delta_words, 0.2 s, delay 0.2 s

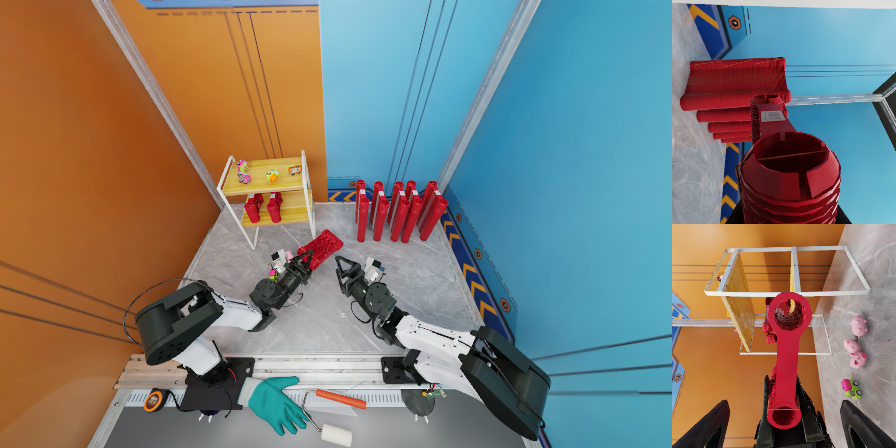R 7 602 323, -59 2 81, 1 100 -2, 78. L -86 600 360, 58 -15 80, -11 -99 -11, 36. Camera 794, 0 77 64, 100 0 0

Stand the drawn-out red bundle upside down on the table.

R left 15 away 17 tipaway 1 cw 1 tipleft 2 open 1 L left 1 up 5 near 2 tipaway 1 tipright 1 close 36
